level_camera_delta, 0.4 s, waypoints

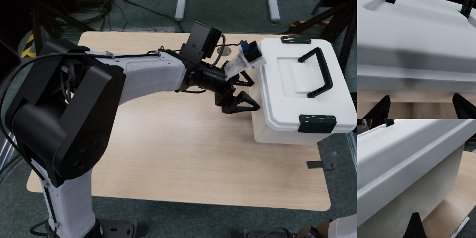R 349 476 278, -78 31 54, 62 30 73, 0. L 166 461 292, 90 42 -14, -5 -22 -97, 84. Camera 584, -3 90 44, 100 4 0

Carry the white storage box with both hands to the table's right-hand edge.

R508511500501505503500 L544504497511507488501
